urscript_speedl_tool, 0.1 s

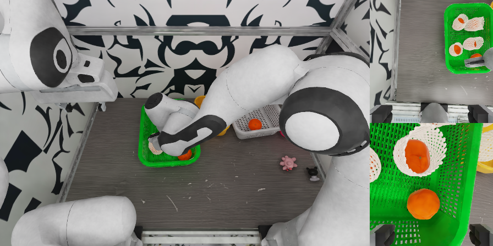R -9 722 456, 31 95 3, 92 -31 23, 78. L -274 413 378, 0 100 0, 100 0 5, 78. Camera 858, 0 79 62, 100 -1 0

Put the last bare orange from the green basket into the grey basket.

speedl(in_tool([0.001, -0.006, 0.020, -0.01, 0.02, -0.04]), a=5) # right
rq_move(0) # right
speedl(in_tool([0.000, 0.000, 0.000, 0.00, 0.00, 0.00]), a=5) # left
rq_move(0) # left
